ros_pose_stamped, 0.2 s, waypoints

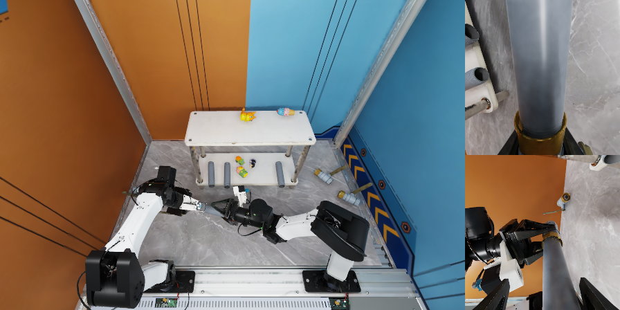R 223 122 164, 32 94 -11, 9 -15 -98, 75. L 257 239 131, 28 -32 -91, -90 25 -36, 40. Camera -124 53 893, 65 1 -76, 0 -100 -1
right_pose: {position: {x: 0.2225, y: 0.1224, z: 0.1638}, orientation: {x: -0.743, y: 0.069, z: -0.153, w: 0.648}}
right_gripper: {position: 0.0748}
left_pose: {position: {x: 0.2572, y: 0.2390, z: 0.1308}, orientation: {x: -0.571, y: 0.792, z: -0.216, w: 0.019}}
left_gripper: {position: 0.0403}

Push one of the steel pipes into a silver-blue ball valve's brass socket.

right_pose: {position: {x: 0.2193, y: 0.1176, z: 0.1564}, orientation: {x: -0.740, y: -0.145, z: -0.330, w: 0.569}}
right_gripper: {position: 0.0755}
left_pose: {position: {x: 0.2581, y: 0.2381, z: 0.1327}, orientation: {x: -0.572, y: 0.790, z: -0.219, w: 0.020}}
left_gripper: {position: 0.0000}
